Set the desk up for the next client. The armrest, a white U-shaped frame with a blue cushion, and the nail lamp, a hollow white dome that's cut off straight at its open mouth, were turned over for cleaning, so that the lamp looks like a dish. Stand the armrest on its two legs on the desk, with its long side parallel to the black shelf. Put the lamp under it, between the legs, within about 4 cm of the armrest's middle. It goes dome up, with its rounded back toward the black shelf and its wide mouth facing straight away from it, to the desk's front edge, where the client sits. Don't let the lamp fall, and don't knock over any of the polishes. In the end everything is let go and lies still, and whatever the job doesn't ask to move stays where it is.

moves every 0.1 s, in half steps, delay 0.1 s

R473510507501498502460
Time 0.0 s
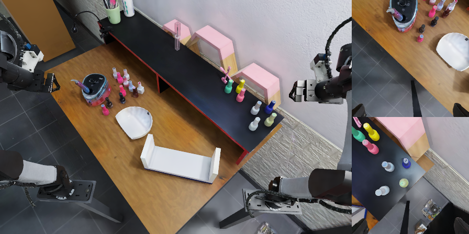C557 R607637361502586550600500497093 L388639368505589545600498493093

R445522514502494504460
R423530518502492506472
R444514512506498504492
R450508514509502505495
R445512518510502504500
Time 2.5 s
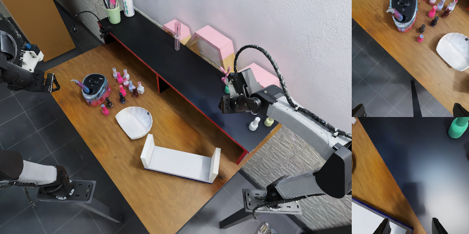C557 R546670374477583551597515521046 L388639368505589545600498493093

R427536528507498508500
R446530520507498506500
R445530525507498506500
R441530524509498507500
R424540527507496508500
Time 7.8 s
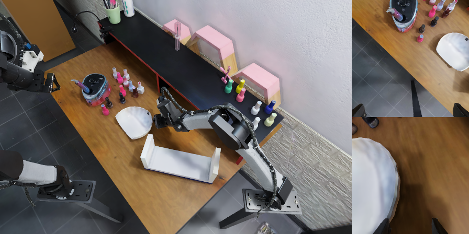C557 R475724391449570551584529545046 L388639368505589545600498493093

hold
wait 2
R477506512500504500500
R459512521501506502500
R456516520500508500500
R475530512496506495500
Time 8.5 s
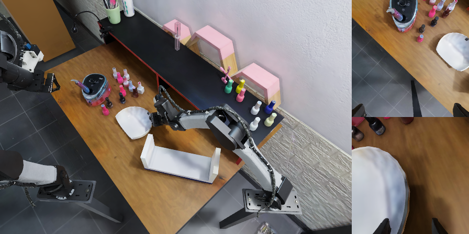C557 R469724395446567552583532545046 L388639368505589545600498493093

R491536510494506491500
R500536515496506491500
R505532513497506493500
R508526510497506493500
R508522510497506493500
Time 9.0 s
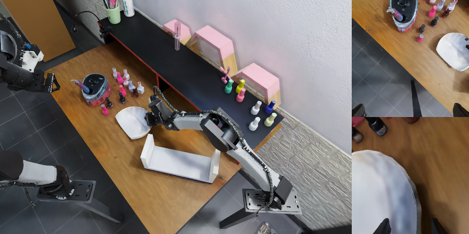C557 R464728397447567552584532544046 L388639368505589545600498493093

R505518513500504494500
R506520515500504494500
R508524514499504492500
R513520510497504493500
R516516507497506493460
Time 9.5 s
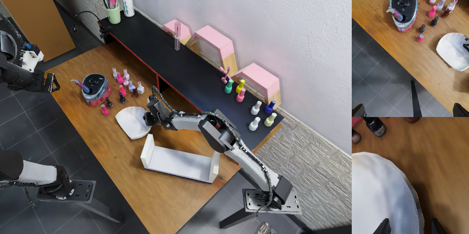C557 R462730399447567552584533544046 L388639368505589545600498493093

R517512506497506493460
R517508506500504494475
R516514502499502492489
R518516501499502492490
R518516501499502492490
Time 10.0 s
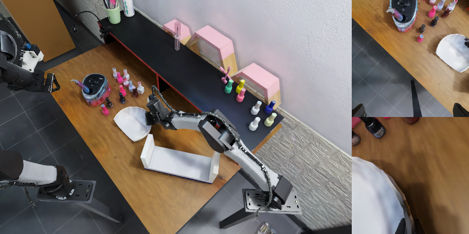C557 R462730399447567552584533543011 L388639368505589545600498493093

R518516501499502492490
R518516501499502492490
R518516501499502492490
R518516501499502492490
R517516500499502492490
R516516498499502492490
R514516497499502492490
R514516498499502492490
R514516498499502492490
R516516498499502492490
R514516498499502492490
R514516498499502492490
R514516497499502492490
R514516497499502492490
R516516498499502492490
R516486498497502493490
R516456496497502493490
R514434492497502493490
R514408481494502491490
R512388476491500495490
R504368472492500501491
R495346465492500507491
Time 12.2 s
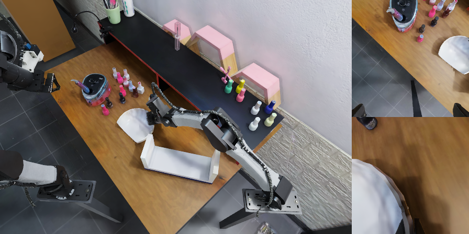C557 R467728396455575548587527540010 L388639368505589545600498493093

R480352478498500516491
R475344471497500519491
R474346463495500519491
R477362466495500519491
R480352461493500520491
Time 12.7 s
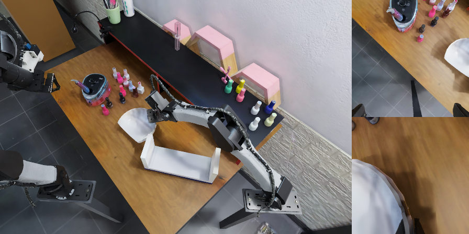C557 R470716390460582542589524538010 L388639368505589545600498493093

R482344456492500523491
R481358464494500522491
R483354457494500522491
R479374465496500523491
R489372451491500521491 L524514495494502500476
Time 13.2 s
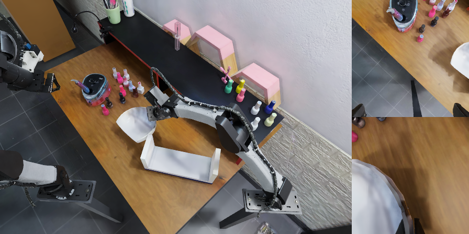C557 R472706385461584538590526535010 L388639368505589545600498493093

R496366437488500518491 L550530490490502502476
R503358423485500517491 L567542485486502502487
R501372433488498518491 L549532487490498502500
R507382428485498517491 L542524487493494503500
R517394424482498514491 L547524487493492505500
